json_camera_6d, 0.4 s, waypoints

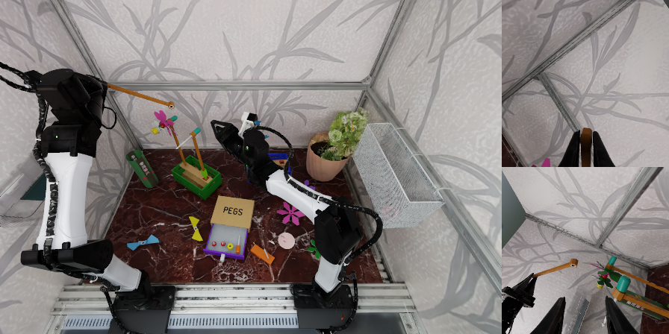R -115 -135 715, -69 -64 34, 16 32 93, 39. L -440 -236 589, -38 -72 58, 54 -69 -49, 10. Camera 878, 0 -65 -76
{"right": {"position": [-0.115, -0.135, 0.715], "rotation": [0.706, -0.699, 0.115, 0.161, 0.317, 0.935], "gripper": 0.039}, "left": {"position": [-0.440, -0.236, 0.589], "rotation": [-0.753, -0.126, -0.645, 0.536, -0.686, -0.492], "gripper": 0.010}}

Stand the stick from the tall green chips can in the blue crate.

{"right": {"position": [-0.095, -0.157, 0.688], "rotation": [0.747, -0.585, 0.316, -0.026, 0.449, 0.893], "gripper": 0.040}, "left": {"position": [-0.390, -0.245, 0.610], "rotation": [-0.869, -0.113, -0.481, 0.424, -0.669, -0.610], "gripper": 0.000}}
